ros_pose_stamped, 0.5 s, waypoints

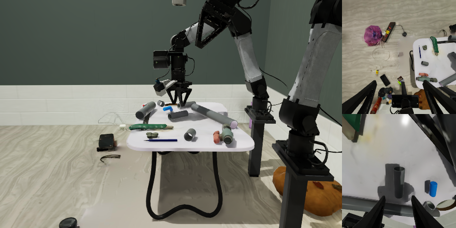R 347 -172 69, -2 -1 -100, 67 -74 -1, 54. L 275 275 315, 47 1 -88, 1 -100 -1, 95. Camera 294 938 319, 7 -96 -26, -100 -8 0
right_pose: {position: {x: 0.3471, y: -0.1722, z: 0.0689}, orientation: {x: 0.933, y: 0.360, z: -0.010, w: 0.000}}
right_gripper: {position: 0.0544}
left_pose: {position: {x: 0.2752, y: 0.2746, z: 0.3148}, orientation: {x: -0.970, y: -0.004, z: -0.243, w: 0.005}}
left_gripper: {position: 0.0946}

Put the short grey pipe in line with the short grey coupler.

right_pose: {position: {x: 0.3444, y: -0.1735, z: 0.0247}, orientation: {x: 0.932, y: 0.362, z: -0.008, w: 0.000}}
right_gripper: {position: 0.0538}
